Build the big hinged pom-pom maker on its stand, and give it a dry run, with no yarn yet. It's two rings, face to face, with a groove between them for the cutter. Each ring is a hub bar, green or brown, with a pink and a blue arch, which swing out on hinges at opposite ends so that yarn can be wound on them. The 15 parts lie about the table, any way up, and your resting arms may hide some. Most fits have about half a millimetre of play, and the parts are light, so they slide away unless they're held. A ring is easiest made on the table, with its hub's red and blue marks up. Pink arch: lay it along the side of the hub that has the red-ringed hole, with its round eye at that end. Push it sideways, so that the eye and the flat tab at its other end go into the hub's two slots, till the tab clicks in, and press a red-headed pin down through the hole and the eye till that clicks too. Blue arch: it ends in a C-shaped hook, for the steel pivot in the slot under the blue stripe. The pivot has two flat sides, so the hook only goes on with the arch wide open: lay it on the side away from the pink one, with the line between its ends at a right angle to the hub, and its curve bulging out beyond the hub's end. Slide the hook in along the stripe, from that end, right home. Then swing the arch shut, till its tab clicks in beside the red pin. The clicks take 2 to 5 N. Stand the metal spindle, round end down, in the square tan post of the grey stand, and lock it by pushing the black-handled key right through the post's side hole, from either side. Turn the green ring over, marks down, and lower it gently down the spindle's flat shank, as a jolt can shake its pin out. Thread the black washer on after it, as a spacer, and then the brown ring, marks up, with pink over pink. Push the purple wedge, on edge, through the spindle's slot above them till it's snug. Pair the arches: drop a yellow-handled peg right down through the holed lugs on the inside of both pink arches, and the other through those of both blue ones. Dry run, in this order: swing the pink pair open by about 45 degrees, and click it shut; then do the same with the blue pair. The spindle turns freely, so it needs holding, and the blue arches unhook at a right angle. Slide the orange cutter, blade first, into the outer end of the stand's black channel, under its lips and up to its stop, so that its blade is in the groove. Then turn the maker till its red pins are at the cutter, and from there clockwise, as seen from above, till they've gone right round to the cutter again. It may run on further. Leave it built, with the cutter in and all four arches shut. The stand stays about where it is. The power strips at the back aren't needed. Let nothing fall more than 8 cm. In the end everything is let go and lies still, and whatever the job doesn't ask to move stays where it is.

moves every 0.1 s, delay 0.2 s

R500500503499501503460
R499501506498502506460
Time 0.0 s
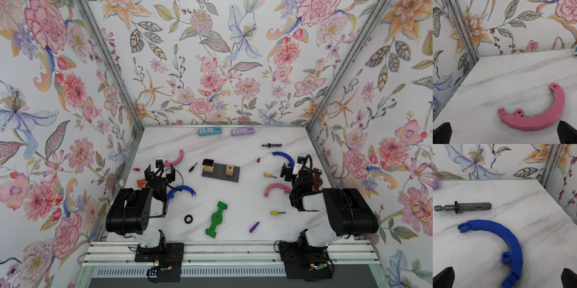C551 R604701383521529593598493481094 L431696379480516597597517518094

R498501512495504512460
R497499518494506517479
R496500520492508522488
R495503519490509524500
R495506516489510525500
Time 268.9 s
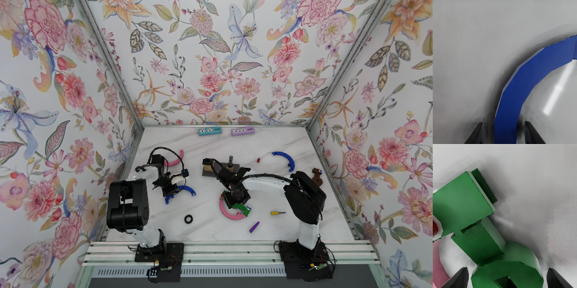C551 R526721339499600498590502543069 L450721359530594514545499411034

R501503500
R501502500
hold
hold
hold
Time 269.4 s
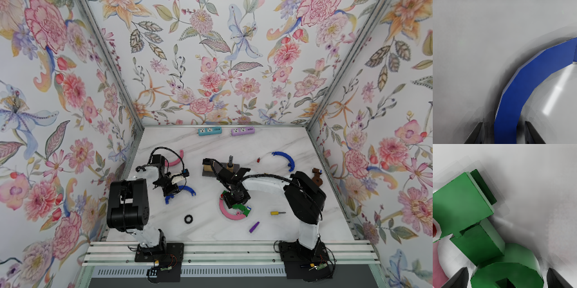C551 R526721339499600498590502543069 L451721359530594514545499411034

hold
hold
hold
hold
hold
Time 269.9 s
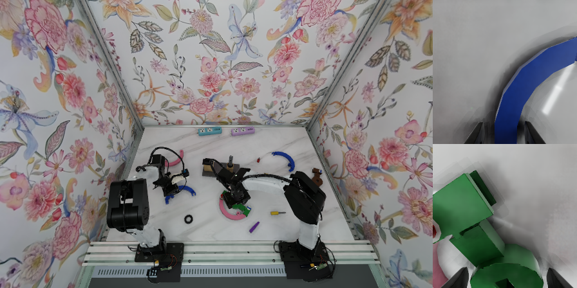C551 R526721339499600499590501543069 L450721359529595514546499411034

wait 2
R500500500500500500460 L500500500500500500466
R500500500500500500460 L500500500500500500466
R500500500500500500460 L500500500500500500483
R500500500500500500460 L500500500500500499483
R500500500500500500460 L500500500501500499483
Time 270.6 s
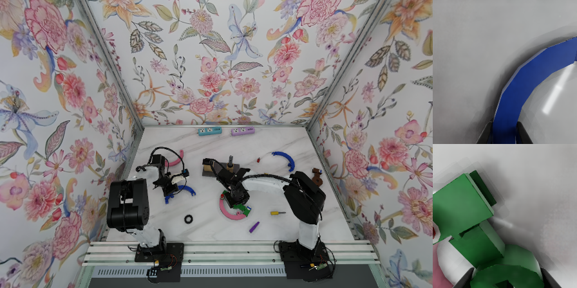C551 R526722339499600499590501543054 L450721359529595514546499411018

hold
hold
hold
hold
hold
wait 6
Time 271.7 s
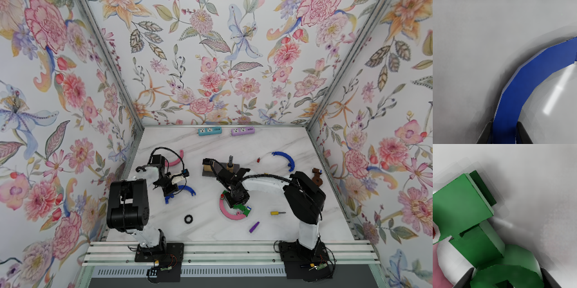C551 R526722339499600499590501543054 L450721359529595514546499411018

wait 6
R500493500
R500487500
R500475499500498500490
R500463499500496500490
R499463500501489501490
R498466500502483502490
R499473499502477503490
R499478498502473503490
R497480500502471504490
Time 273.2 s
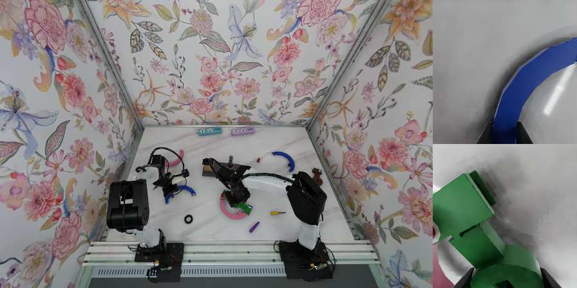C551 R526717338502600497587500550054 L451721359529595514545500411018

R497481500502470504490
R497482499502470504490
R497482498502469503490
R498483498502469503490
R498483498502469503490
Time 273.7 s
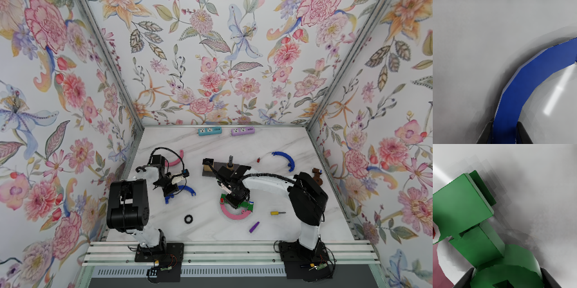C551 R527716337503600497569500572054 L451721359529594514545500411018

R499484498502469503490
R500484497502469503490
R500485496501469503490
R500485497501469503490
R499485497501469503490
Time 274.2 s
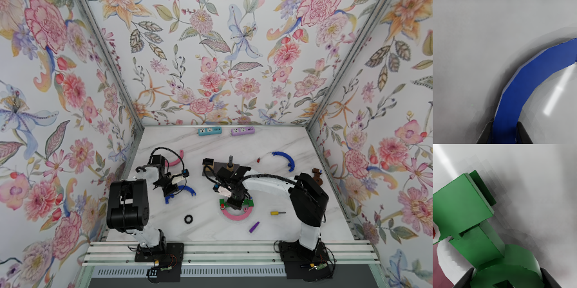C551 R526715336503600498538501593054 L451721359530594514545499411018

R499486496501469503490
R499486496501469503490
R499486496501469504490
R499486497501469504490
R499486497501469504490
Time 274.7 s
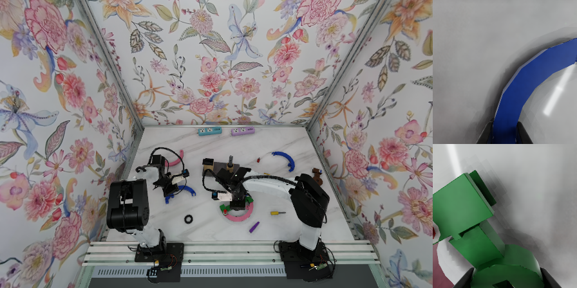C551 R527715335504600498508502600054 L451721359530594514545499411018

R497486497501469504490
R497486497501469504490
R497486497501469504490
R497486497501469504490
R498485497501469504490
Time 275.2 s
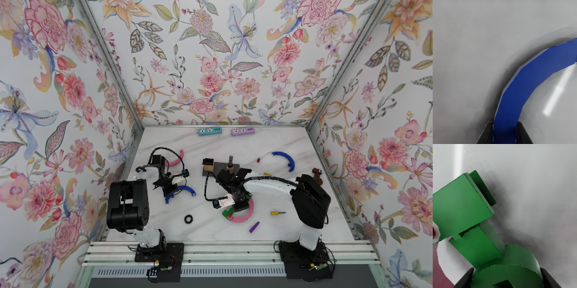C551 R527715334505600498471503596054 L451721359530594514545499411018

R498485496501468504490
R498485496501469504490
R498484496501469504490
R498485496501469504490
R498485496501469504490
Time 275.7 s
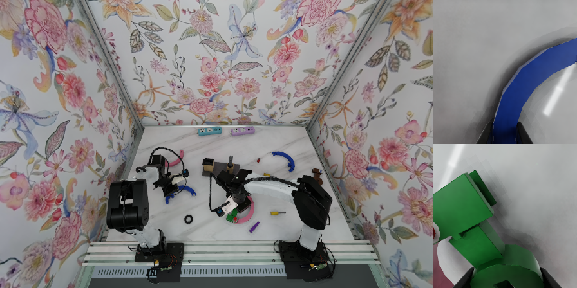C551 R527715333505600500440503580054 L451721359530594514545499411018

R498486496500469503490
R498486496500469503490
R499489496500470503490
R499491496500472503490
R499495497500478503490
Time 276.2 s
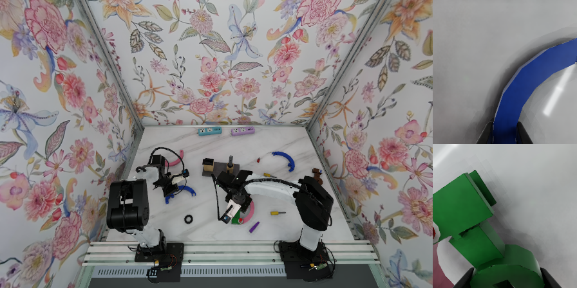C551 R527714332504600501417503555054 L451721359530594514545499411018

R498498498501485504490
R497499499501490504490
R497499499501493504490
R496497500501495504490
R497497500500496503490
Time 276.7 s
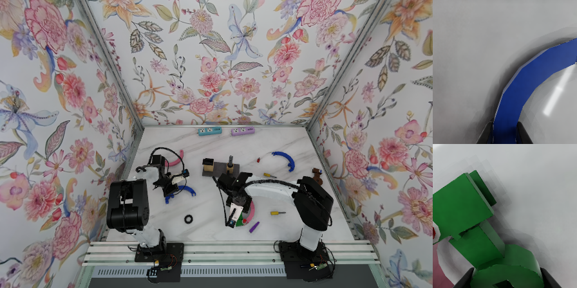C551 R528717331504600501408504538054 L451721359530594514545499411018

R497499499500496503490
R497500499500497503490
R498500499499497502490
R498497499499497502490
R498496499499498502490
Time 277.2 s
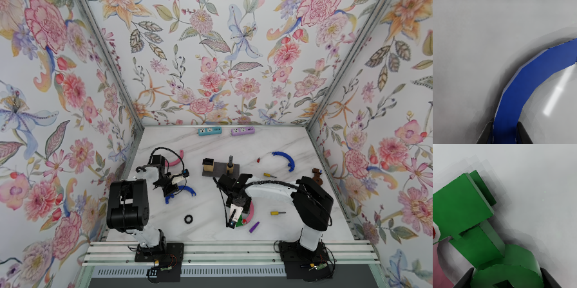C551 R527719331503600502407502536054 L451721359530594514545499411018

R499496498
R499496498
R500496498
R499495498
R500495498
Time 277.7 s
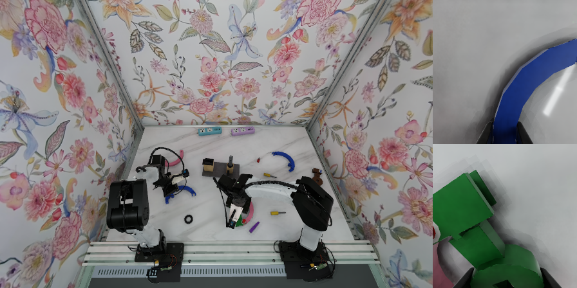C551 R527719332502600502407501536054 L451721359530594514545499411018

R499495498
R499495498
R500495498
R500495498
R499495498
R499497498
R500499498
R500502498
R500505497
R499504498
R499504498
R499503499
R499501498
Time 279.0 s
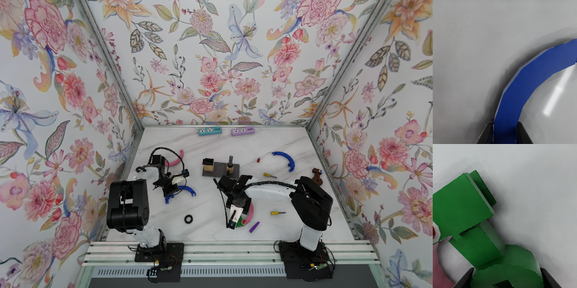C551 R527721331502600502407501536054 L451721359530594514545499411018

R499501498
R499501498
R499501498
R499501498
R499501498
R499501498
R500501498
R500500498
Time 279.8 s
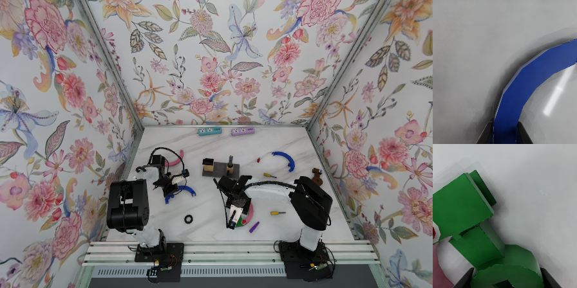C551 R527721332502600503406500535054 L451721359530594514545499411018

hold
hold
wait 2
R501500498499500499514
R501500498499500499506
R501500499499500499505
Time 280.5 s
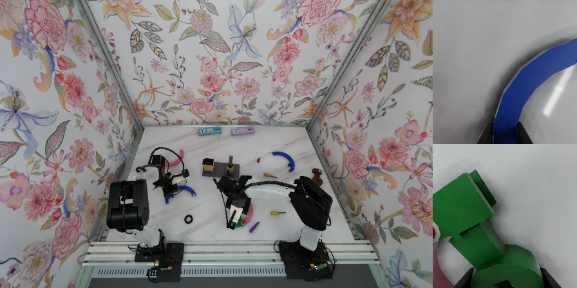C551 R527721331501600502406500534054 L451721359530594514545499411018

hold
hold
R500498500
R500498500
R500498500500500500460
R500498500500500500460
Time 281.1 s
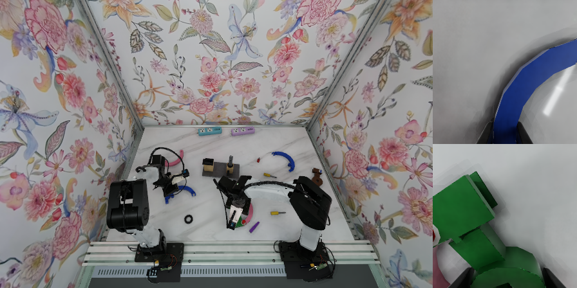C551 R527722331501600501406501534060 L451721359530594514545499411018

R501498500500500500460
R501497500500500500460
R501497500500500500460
R500497499
R500497500
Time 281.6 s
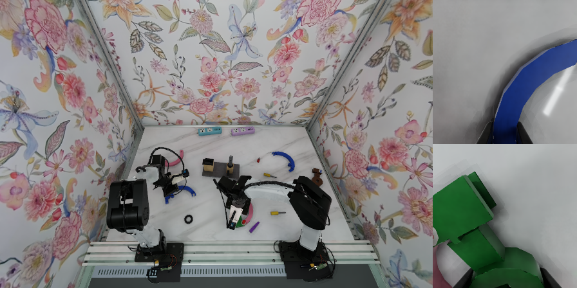C551 R527722331501600501406501534054 L451721359530594514545499411018

R500497500
R500497500
R500497500
R500497500
R500497500
R500498500
R500498500
R500498500
R500497500
R500498500
R500498500
R500498500 L500493500
R500498500 L500486499
R500498500 L506474501
R500498500 L512464503501501500490
R500498500 L526466507502502499490
R500498500 L539474508502503498490
R500498500 L541485505
R500498500 L541491505500500498490
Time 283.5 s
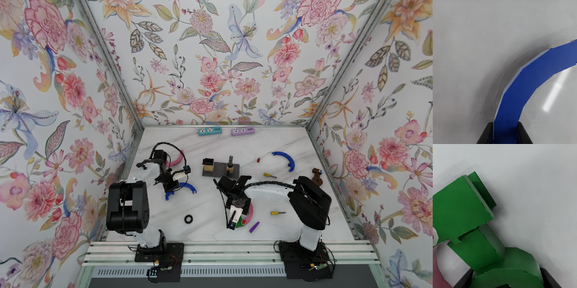C551 R527722331501600501406501534054 L454714361528595513543500410018

R500498500 L541493508501499498490
R500498500 L544495512501500498490
R499498501 L532496512502499498490
R499498501 L532495514502499498490
L536495514503499498490
